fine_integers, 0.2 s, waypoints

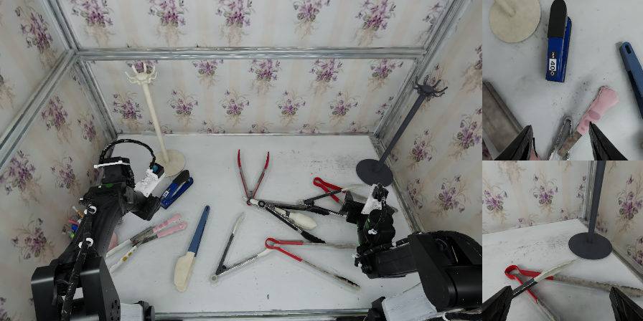R 353 -343 121, 95 -26 -19, -27 -96 -5, 93. L 333 324 139, 48 -13 -87, -48 -87 -14, 57. Camera -119 70 875, 64 -3 -77, -2 -100 2
35272,-34291,12122,22949,-3660,18983,9340,33279,32377,13903,-29200,8061,-8080,5736

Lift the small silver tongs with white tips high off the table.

35272,-34291,12123,22949,-3660,18984,9340,30689,32866,12991,-29478,11084,-5114,5638
